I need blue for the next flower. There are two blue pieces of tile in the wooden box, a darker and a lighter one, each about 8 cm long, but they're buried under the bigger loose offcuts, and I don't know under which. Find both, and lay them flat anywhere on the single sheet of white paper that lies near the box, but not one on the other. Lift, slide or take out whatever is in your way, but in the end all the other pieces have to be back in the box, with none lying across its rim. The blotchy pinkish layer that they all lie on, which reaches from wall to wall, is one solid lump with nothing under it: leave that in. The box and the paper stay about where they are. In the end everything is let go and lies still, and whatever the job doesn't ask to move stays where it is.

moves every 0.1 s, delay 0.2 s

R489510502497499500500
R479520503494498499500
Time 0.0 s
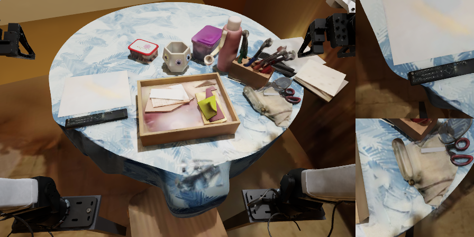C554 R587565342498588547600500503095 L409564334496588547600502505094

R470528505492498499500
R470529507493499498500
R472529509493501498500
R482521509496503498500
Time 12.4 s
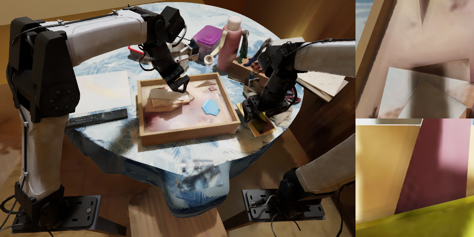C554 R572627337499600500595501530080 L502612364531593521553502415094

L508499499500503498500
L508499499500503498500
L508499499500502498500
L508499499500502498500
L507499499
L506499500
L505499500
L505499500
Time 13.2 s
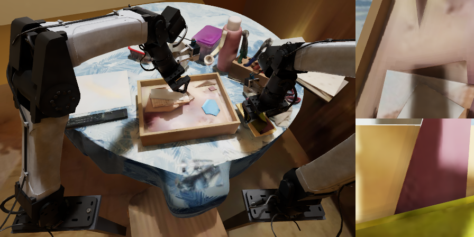C554 R572627337499600500595501530080 L503612364532592521552502414094

L505499500
L505499500
L505499500
L505499500
L504499500
L503500500
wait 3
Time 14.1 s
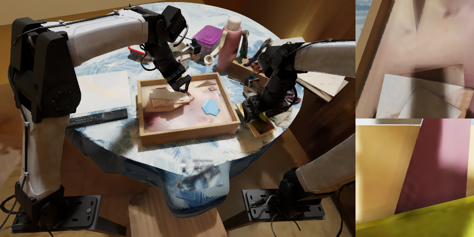C554 R572627337499600500595501530080 L504612364533592521551501414094

L510506503500499500500
L519511506500497500500
L525517507499495500500
L522520506499493500500
L514516507500492501500
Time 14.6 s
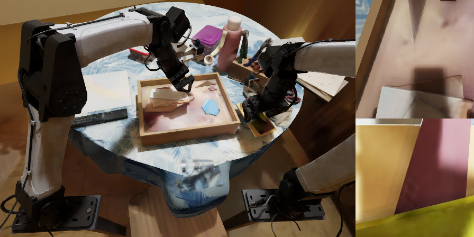C554 R572627337499600500595501530080 L508614365534592521550501414094

L505513507501493501500
L501511508502494500500
L498510507502495500500
L497514504501496501500
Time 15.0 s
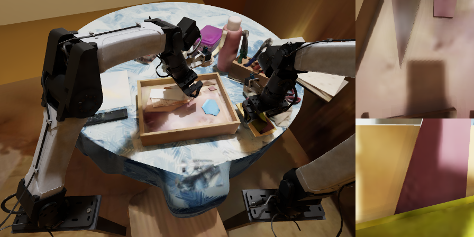C554 R572627337499600500595501530080 L514619366533592520553500415094

L495516501500496502500
L494516501499496502500
L494517500499496503500
L495517500499497502500
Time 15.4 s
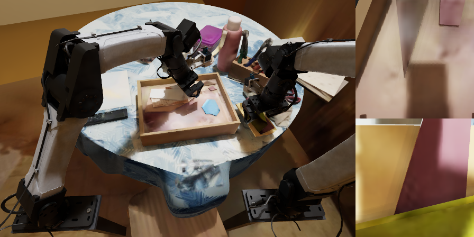C554 R572627337499600500595501530080 L515621367534591522554500416094

L494516500499497503500
L494514499499497503500
L494511500499497503500
L494510499499497503500
